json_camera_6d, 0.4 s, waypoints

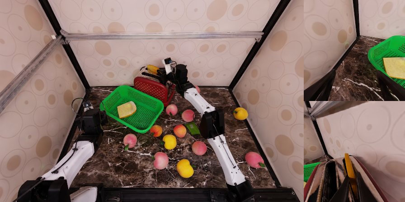R 52 -203 912, -66 -51 56, 75 -51 42, 13. L -327 80 744, -49 -33 81, 87 -28 41, 91. Camera 800, 0 -64 -77
{"right": {"position": [0.052, -0.203, 0.912], "rotation": [-0.067, -0.693, -0.717, 0.751, -0.509, 0.421], "gripper": 0.013}, "left": {"position": [-0.327, 0.080, 0.744], "rotation": [-0.097, -0.902, -0.420, 0.869, -0.282, 0.406], "gripper": 0.091}}

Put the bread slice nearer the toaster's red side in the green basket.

{"right": {"position": [0.065, -0.213, 0.889], "rotation": [-0.016, -0.662, -0.749, 0.675, -0.560, 0.481], "gripper": 0.009}, "left": {"position": [-0.327, 0.080, 0.744], "rotation": [-0.097, -0.902, -0.420, 0.869, -0.283, 0.406], "gripper": 0.091}}
